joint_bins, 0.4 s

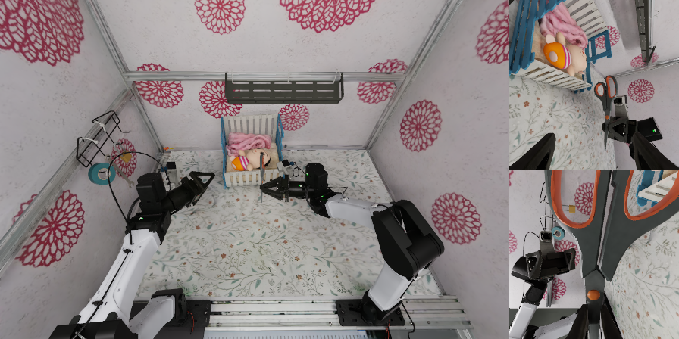R joints 26 106 58 34 -55 68, 356 25 199, 14 98 -13, 18 -16 -97, 13. L joints 5 64 44 -3 42 -51, 343 216 258, 73 -62 -29, -5 -48 88, 77. Camera -57 52 804, 64 1 -77, 0 -100 -1

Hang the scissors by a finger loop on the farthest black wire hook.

138 143 134 166 104 152 0 123 142 122 157 164 105 214
